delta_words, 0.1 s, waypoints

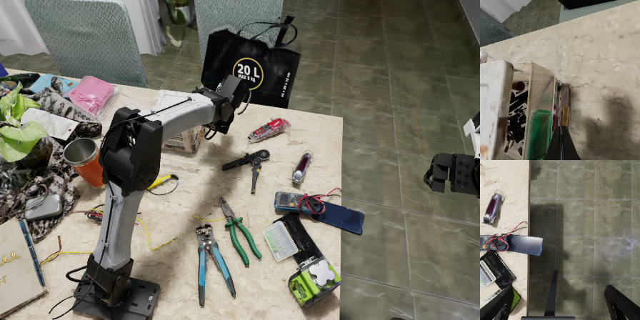R 412 474 302, 8 89 45, 98 1 -20, 95. L -100 663 658, -31 71 63, 88 46 -9, 3. Camera 778, 0 80 60, 100 0 0

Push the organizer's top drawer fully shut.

R right 0 L left 19 up 15 away 5 tipaway 1 ccw 1 tipright 1 close 1
